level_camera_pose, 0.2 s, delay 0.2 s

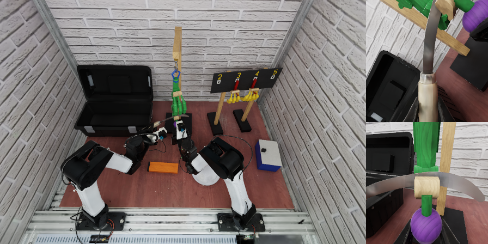R -20 761 571, -29 -5 96, 96 -2 28, 35. L -144 749 560, 28 6 96, 50 84 -20, 22. Camera 904, 1 79 62, 100 -1 0
R495690393471495596596498528035 L464687390528506596550584480022

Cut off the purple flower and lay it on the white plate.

R495690391471496596596498529030 L464689390528508596549584479000
